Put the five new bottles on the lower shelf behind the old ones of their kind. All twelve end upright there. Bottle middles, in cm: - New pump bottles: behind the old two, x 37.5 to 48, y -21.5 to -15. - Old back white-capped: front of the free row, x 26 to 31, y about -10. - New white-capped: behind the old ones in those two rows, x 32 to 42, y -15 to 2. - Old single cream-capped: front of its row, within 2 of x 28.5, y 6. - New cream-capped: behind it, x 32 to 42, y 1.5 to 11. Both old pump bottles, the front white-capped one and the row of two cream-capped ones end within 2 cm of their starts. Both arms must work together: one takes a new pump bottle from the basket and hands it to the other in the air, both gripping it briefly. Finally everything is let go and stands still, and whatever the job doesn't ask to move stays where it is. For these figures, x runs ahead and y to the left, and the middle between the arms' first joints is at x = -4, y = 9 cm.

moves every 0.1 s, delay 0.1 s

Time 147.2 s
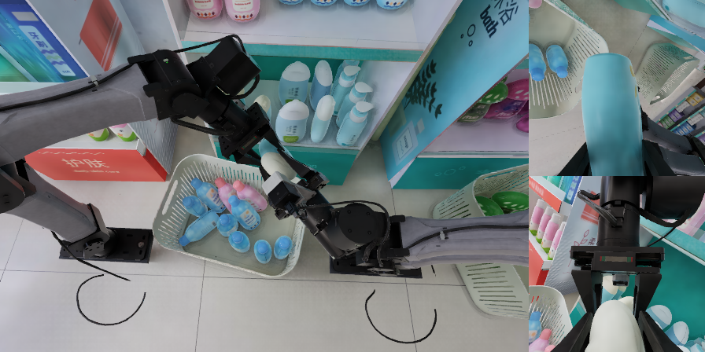C568 R504615309439497579569450552043 L506625313562576481574450545044

R500497500500499502460
R500496499500499502460
R500497499500499502460
R500497499 L501501500500501501522
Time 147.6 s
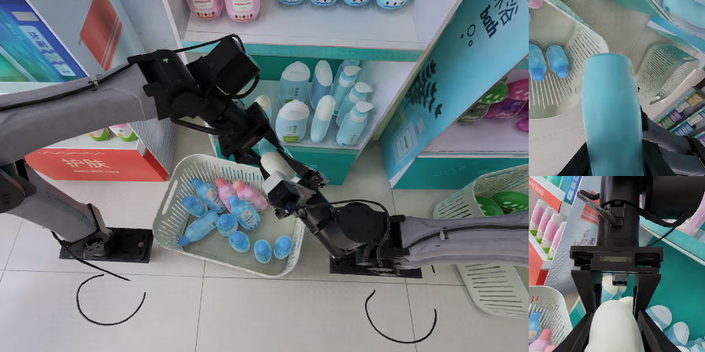C568 R504615309439497579569450552042 L506625313562576481574451545044

R500497499 L501501500501501501522
R500498499 L500501500500500501520
R501498500
R501498501 L498501500
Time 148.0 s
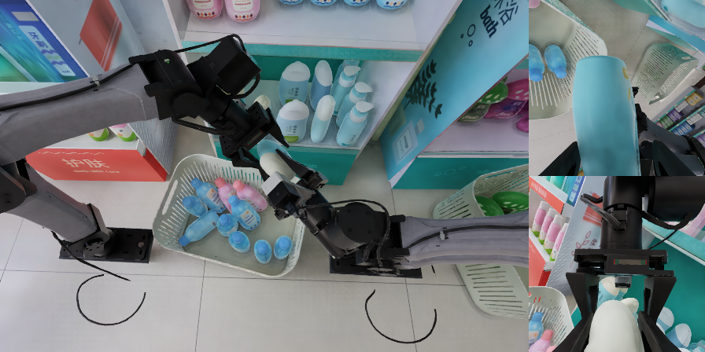C568 R503615309438497578569450553042 L506625314563576481574450545065

R502498501 L498501500
R502498501 L489498499501502501500
R501498501 L480495499501503501500
R501498501 L473486503507504496500
R501498501 L467477509513504490500
L461475504519506488500
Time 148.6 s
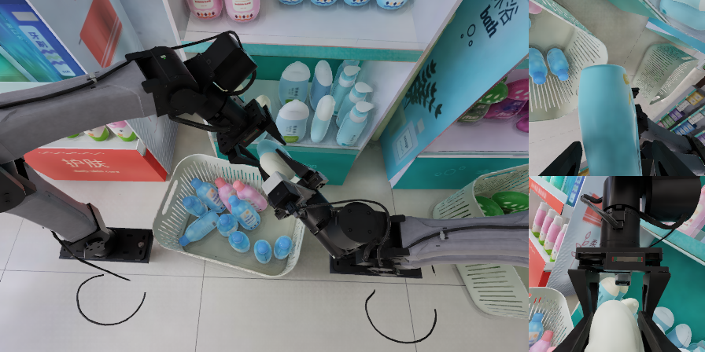C568 R503614309438496578569450553042 L503625316563575482574448543065

L462478499523508487500
L467487494527509488500
L471495494529509490500
L473499498530508492500
